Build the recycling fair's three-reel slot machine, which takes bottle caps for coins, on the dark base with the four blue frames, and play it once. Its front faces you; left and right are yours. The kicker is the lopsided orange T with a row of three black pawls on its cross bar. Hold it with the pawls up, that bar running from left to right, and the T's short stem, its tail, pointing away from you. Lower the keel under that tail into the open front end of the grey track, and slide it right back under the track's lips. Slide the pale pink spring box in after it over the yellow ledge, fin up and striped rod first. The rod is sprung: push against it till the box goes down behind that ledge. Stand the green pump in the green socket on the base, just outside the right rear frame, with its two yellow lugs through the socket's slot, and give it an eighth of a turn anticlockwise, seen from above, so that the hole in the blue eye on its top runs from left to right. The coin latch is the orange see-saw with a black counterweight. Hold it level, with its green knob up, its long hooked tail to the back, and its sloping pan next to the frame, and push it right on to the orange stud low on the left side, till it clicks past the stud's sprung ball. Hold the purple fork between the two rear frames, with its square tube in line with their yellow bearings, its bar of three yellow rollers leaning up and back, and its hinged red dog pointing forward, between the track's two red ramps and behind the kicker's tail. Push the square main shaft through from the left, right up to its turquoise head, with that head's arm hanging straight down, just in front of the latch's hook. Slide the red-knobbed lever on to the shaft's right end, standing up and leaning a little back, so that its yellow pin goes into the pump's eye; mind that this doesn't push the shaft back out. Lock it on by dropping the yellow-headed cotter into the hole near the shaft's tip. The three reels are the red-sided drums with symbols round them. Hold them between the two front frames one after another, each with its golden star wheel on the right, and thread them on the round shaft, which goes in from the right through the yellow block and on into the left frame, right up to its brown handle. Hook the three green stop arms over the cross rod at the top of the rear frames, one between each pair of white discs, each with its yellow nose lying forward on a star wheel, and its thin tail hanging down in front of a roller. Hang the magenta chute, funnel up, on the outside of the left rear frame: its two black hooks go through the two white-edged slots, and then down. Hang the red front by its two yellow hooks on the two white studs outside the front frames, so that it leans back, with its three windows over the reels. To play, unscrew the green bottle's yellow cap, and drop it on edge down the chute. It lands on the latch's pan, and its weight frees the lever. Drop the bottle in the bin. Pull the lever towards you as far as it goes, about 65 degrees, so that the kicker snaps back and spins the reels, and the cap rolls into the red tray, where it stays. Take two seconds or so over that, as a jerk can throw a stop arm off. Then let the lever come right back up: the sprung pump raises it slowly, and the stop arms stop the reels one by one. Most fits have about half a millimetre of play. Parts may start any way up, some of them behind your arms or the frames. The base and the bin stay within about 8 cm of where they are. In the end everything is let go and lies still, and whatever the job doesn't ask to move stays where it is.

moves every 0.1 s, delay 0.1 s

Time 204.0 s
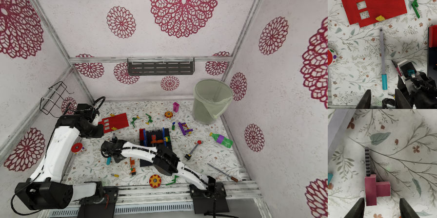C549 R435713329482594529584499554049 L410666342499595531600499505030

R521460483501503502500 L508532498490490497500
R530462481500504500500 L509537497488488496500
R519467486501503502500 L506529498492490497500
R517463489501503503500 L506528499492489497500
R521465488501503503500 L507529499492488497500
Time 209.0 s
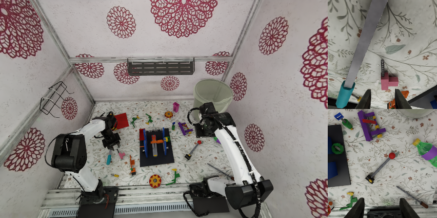C549 R555661340501595533600498502049 L422708339512598483585499553030

R505506516502496503500
R503505515502496503500
R501504513502496503500
R500503513501497503500
R500504512501497503500
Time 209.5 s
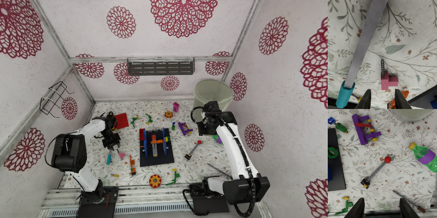C549 R560663344502594533600498502049 L422708339512598483585499553030

R500503512501498503500
R500503512501498503500
R498502510501497503500
R496501508501497503500
R494500507502497503500
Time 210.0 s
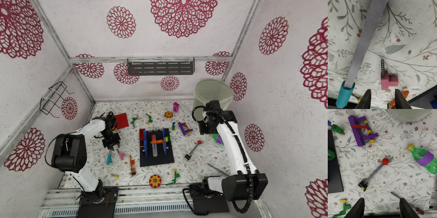C549 R562664346502595532600497501049 L422708339512598483585499553030

R494500506502497503500
R494500506502497503500
R494500505501497503500
R495499504501498503500
R496500503
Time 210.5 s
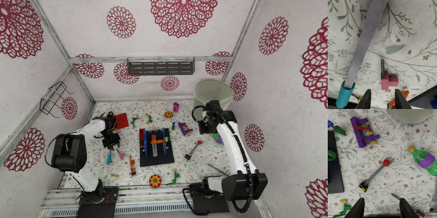C549 R561664347500594533600499503049 L422708339512598483585499553030

R498500503
R499499502
hold
hold
hold
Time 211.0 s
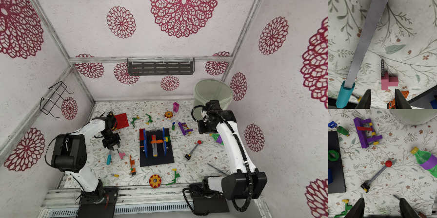C549 R560665347498594533600500504049 L422708339512598483585499553030

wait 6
L502505499
L503510498
L503517497501499500500
L503520499
L503519502502498500500
L503512506503497500500
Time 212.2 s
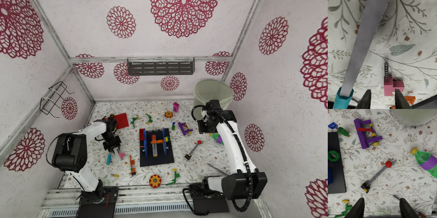C549 R560664347498594534600500504049 L422713336512597480585501553030

L503510507503497500500
L503509505503498500500
L503509503
L503510503
L503509503
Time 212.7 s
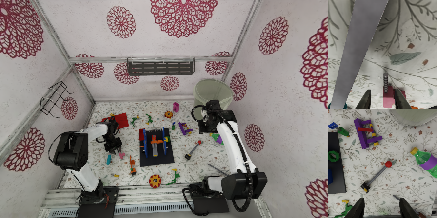C549 R560664347498594534600500504049 L423718336512598481585500553030

L502509503
L502507503
L502504504
L502502504
L502501504
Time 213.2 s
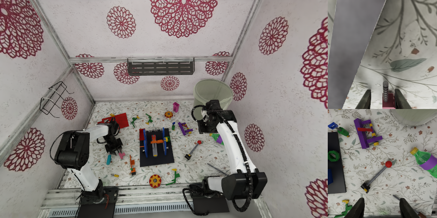C549 R560664347498594534600500504049 L423720336512598482585500553030

L502501503
L501501502
hold
hold
hold
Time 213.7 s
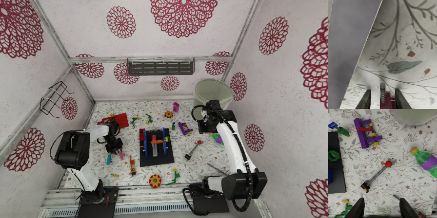C549 R560664347498594534600500504049 L424721337512598483584499554030

L500500500500500499470
L500500500500500499470
L500500500500500499488
hold
hold
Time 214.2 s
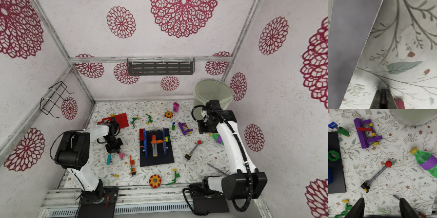C549 R560664347498594534600500504049 L424721337512598483584499555005

hold
L500498500
L500496500500500500496
L500488499
L500479499
L499467500
L500456503
L500462505
L500474501
L500485497
